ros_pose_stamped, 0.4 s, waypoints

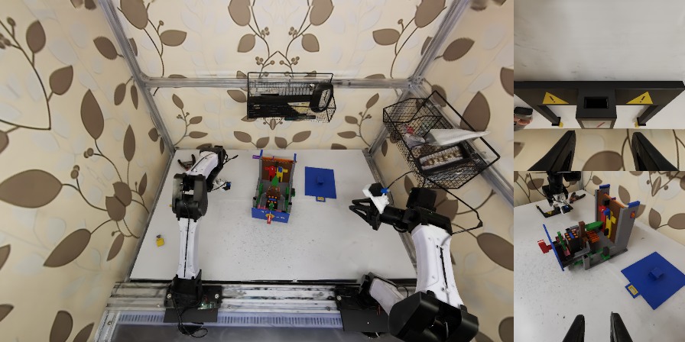R 247 -260 241, 57 69 -44, 77 -64 0, 21. L 446 346 60, -1 52 -85, -100 1 2, 53. Camera -127 70 889, 63 1 -78, 1 -100 -1
right_pose: {position: {x: 0.2466, y: -0.2605, z: 0.2413}, orientation: {x: -0.767, y: -0.360, z: -0.480, w: 0.227}}
right_gripper: {position: 0.0207}
left_pose: {position: {x: 0.4460, y: 0.3456, z: 0.0598}, orientation: {x: -0.675, y: 0.687, z: 0.198, w: 0.184}}
left_gripper: {position: 0.0526}

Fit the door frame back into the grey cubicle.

right_pose: {position: {x: 0.2465, y: -0.2604, z: 0.2410}, orientation: {x: -0.767, y: -0.360, z: -0.480, w: 0.228}}
right_gripper: {position: 0.0211}
left_pose: {position: {x: 0.4527, y: 0.3649, z: 0.0268}, orientation: {x: -0.676, y: 0.684, z: 0.192, w: 0.194}}
left_gripper: {position: 0.0536}
